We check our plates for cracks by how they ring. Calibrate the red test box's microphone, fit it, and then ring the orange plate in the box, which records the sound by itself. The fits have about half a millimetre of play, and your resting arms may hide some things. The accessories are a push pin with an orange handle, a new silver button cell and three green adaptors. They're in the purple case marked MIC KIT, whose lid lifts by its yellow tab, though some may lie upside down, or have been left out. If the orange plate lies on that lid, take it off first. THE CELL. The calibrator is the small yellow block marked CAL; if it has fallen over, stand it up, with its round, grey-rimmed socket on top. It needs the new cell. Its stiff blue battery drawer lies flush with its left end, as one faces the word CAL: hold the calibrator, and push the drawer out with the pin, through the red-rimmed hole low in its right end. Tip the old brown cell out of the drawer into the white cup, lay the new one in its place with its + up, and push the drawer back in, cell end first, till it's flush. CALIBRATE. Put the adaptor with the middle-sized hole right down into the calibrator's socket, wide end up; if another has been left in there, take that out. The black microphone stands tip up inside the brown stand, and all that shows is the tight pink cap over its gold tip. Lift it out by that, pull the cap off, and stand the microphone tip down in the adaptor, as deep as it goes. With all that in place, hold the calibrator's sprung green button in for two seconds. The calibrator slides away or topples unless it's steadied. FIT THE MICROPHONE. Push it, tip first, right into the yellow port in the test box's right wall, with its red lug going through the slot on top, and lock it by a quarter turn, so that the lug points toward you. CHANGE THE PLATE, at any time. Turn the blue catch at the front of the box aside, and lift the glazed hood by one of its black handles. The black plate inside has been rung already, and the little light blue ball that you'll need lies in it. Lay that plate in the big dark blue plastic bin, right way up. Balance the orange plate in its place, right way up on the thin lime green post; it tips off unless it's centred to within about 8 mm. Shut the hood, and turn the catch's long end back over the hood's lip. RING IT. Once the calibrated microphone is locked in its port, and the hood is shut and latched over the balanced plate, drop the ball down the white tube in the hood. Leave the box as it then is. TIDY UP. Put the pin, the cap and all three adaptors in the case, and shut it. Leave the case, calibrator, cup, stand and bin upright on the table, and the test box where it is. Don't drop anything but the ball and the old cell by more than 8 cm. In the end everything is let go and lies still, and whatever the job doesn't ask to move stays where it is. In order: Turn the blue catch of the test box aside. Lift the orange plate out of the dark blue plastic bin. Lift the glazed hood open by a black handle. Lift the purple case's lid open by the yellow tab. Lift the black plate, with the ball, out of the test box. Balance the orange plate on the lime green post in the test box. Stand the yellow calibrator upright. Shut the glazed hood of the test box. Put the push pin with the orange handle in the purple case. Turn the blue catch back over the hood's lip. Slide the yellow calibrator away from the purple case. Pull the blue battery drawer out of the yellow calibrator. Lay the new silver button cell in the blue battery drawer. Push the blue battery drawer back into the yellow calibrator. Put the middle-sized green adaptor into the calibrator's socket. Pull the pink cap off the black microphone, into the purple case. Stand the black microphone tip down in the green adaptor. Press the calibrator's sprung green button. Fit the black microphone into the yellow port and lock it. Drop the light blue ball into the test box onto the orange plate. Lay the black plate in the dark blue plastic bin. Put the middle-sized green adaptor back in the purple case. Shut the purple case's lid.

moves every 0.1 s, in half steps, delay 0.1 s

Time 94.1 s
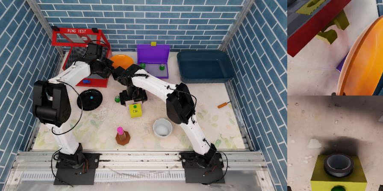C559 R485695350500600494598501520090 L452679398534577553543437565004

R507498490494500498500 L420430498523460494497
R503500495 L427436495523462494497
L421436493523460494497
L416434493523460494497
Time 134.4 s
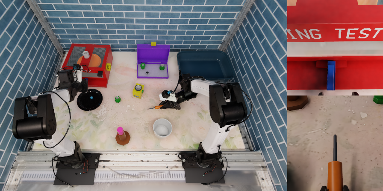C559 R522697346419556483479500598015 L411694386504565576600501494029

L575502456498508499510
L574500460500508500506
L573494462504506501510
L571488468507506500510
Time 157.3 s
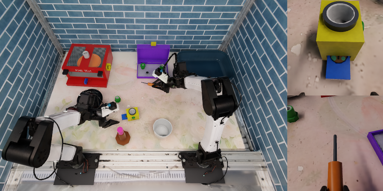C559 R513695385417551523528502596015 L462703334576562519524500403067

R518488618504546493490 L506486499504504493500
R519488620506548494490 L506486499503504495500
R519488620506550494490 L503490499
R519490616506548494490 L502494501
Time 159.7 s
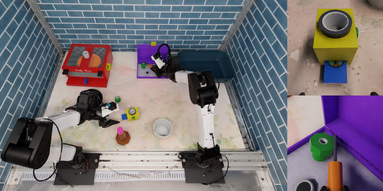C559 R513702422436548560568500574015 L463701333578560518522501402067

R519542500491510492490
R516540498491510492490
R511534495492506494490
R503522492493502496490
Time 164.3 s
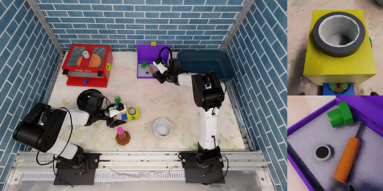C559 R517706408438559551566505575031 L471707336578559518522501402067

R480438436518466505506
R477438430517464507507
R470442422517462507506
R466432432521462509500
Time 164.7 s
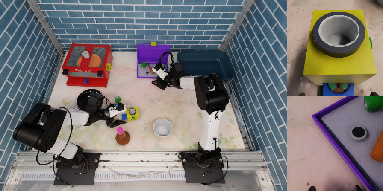C559 R515707396432561540555507583041 L471707336578559518522501402067

R466416442528462512507
R467412445530460513507
R470418447530462513500
R470422444528462512507
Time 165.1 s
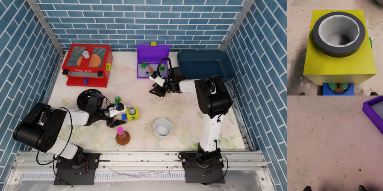C559 R510706380425561524537510592048 L471707336578559518522501402067

R469424441527462513507
R470426444527464513500
R471428442527464513507
R470430440526462515507
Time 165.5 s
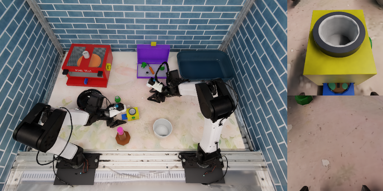C559 R506705367421560511521510597058 L471707336578559518522501402067

R471432442524464514500
R470434440523464515507
R472438441523466515507
R473440446523468515500
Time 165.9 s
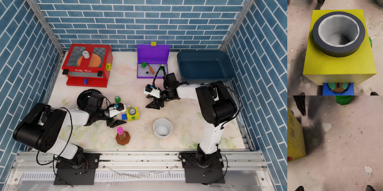C559 R502703353420560496503510599067 L471707336578560518522501402067

R480440468522476517500
R480444480522480517507
R483446486522482517507
R480448487521482516500
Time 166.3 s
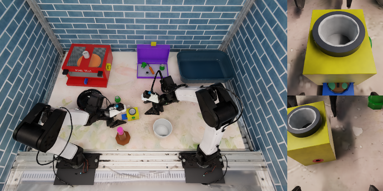C559 R500703345421560487492510599073 L471707336578560518522501402067

R482446491521484516500
R485446497521488516500
R484444502521490519500
R485446505521490519500
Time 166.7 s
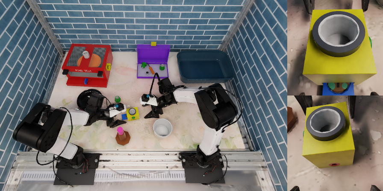C559 R499703341422560482485510598073 L471707336578560518522501402067

R483448503521490519500
R483450503520490518500
R485450509520494518500
R487448516520496518500
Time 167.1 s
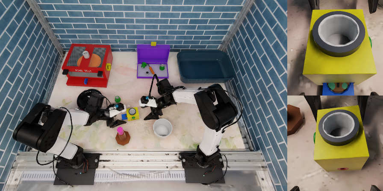C559 R498702338423560479481510598073 L471707336578560518522501402067

R490448519520498518500
R488446521520498518500
R489446524521498519500
R489448524521498519500
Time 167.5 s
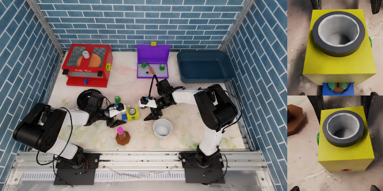C559 R498702338423560479480509598073 L471707336578560518522501402067

R490454522518498517500
R492470516513500513500
R495486511506500506500
R499496509
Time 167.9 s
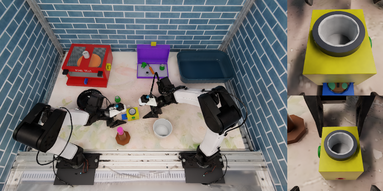C559 R496696339419555482478500598073 L471707336578560518522501402067

R501500506
R501500506
R499500504
hold
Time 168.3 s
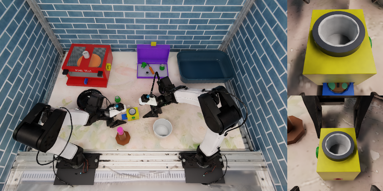C559 R496696340418555482478500598073 L471707336578560518522501402067

hold
R487514501
R478526500
R474536500498502496500
R473542494494504494500
R477542492494504494500
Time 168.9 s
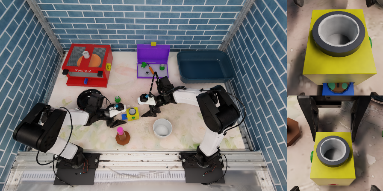C559 R493697340418554482478498598073 L471707336578560518522501402067

R480538494494504494500
R487538494496504492500
R489538491494504491500
R489534491496504492500
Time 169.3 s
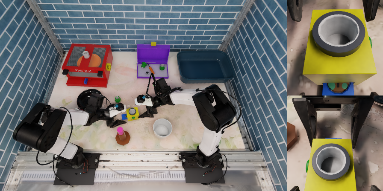C559 R490698340417553483478497597073 L471707336578560518522501402067

R488534490496504492500
R488536490496504492500
R494536491494504491500
R500536493494504491500
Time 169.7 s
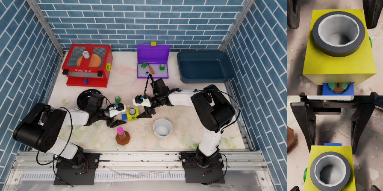C559 R487698340417552483478496597073 L471707336578560518522501402067

R504534493494506491500
R504534493494504491500
R506534492494504491500
R506532492494504491500
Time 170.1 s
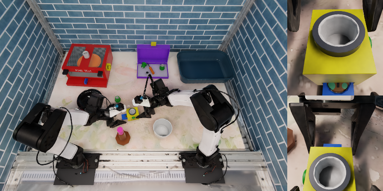C559 R487699340417552483478497598073 L471707336578560518522501402067

R506528492494504491500
R502518494497502493500
R500508500
hold
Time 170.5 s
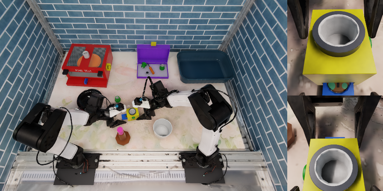C559 R487702339418555483480500598073 L471707336578560518522501402067

hold
hold
hold
hold
R500498500500500500460 L501500498
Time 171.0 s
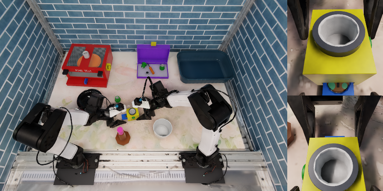C559 R488702339419556483480500598073 L471707336578560518522501402067

R500498500500500500460 L502500497
R500498500500500500460 L502500497500500500460
R500498500500500500460 L503498499500498500460
R500498500500500500460 L501496503501498498460
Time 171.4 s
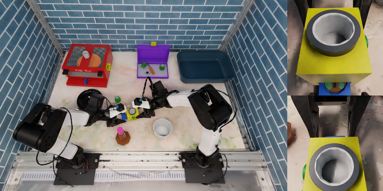C559 R488702339419556483480500598050 L471708335578560518522501402040

R499498502502500501460 L503496499499500497468
L503496499501500498469
L503496499501500498469
hold
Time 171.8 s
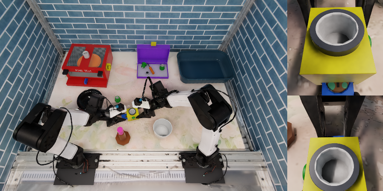C559 R488702339419556483479500598050 L471708335578560518522501402031

L497490501501500503490
L493486503501500506490
L483486501501500506490
L474488500
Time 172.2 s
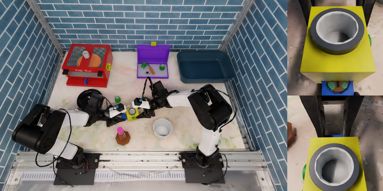C559 R487702338419556483479500598050 L470708335576562519523501403031

L479488503
L478488500
L479490498
L478490497
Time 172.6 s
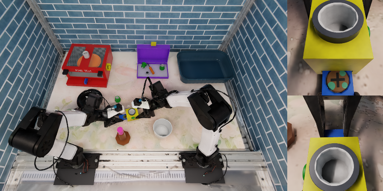C559 R487702339419556483479499598050 L467708334575563519524501403031

L485490497
L486492496503504499490
L487494494
L483496493
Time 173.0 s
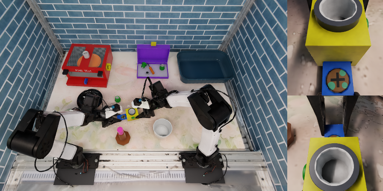C559 R487702339419556483479499598050 L465708334575564519523501403031

L483498493499504497490
L489496495
L496494495502506497490
L499492497502506497490
